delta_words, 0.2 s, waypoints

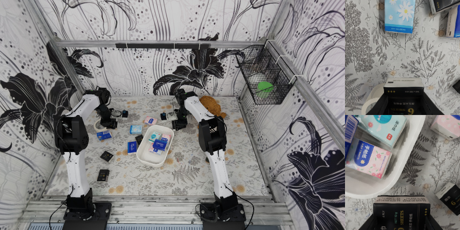R 21 809 584, -27 96 1, -11 -5 99, 56. L -351 798 579, 14 99 2, 11 1 -99, 40. Camera 888, 0 77 63, 100 0 0

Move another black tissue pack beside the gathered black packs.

R left 34 up 37 near 27 tipaway 3 ccw 1 tipleft 2 close 13 L left 17 down 1 near 35 tipaway 1 ccw 7 tipright 3 close 14
